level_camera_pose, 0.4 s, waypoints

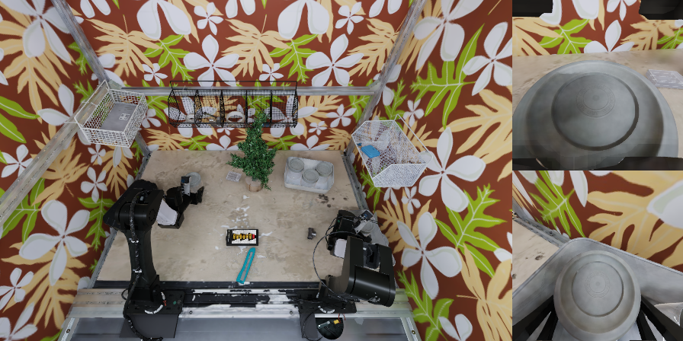R 429 850 380, 76 49 44, 52 -4 -85, 89. L -311 889 614, 19 34 92, 98 0 -21, 76. Camera 906, 0 78 63, 100 0 0
R607712345576549544552496415089 L422722404519534592598500479076

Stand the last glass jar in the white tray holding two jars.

R596702341570549552560499420089 L426714399526534590596500472060
